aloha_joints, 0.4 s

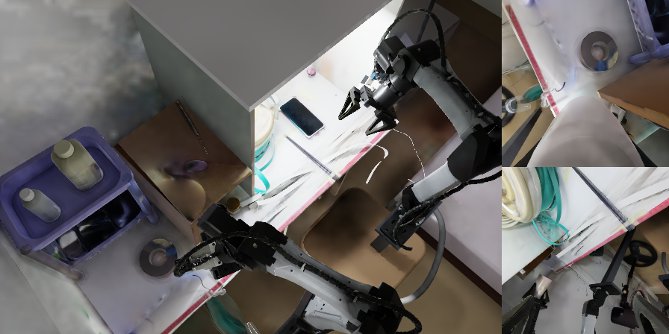R joints -18 83 83 -89 -37 31, 256 -188 234, 19 57 -80, -70 -49 -52, 93. L joints 14 68 62 -57 -11 -53, 264 312 191, 39 30 -87, 88 -38 27, 64. Camera 31 398 1131, 32 -30 -90, -68 -73 0
[0.246, 1.186, 1.089, -0.990, -0.200, -0.926, 0.69, -0.319, 1.450, 1.449, -1.560, -0.644, 0.534, 1.00]

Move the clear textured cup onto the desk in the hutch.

[-0.169, 0.811, 0.811, -0.691, -0.075, -0.951, 0.64, -0.126, 1.692, 1.419, -1.481, -1.085, 0.785, 1.00]
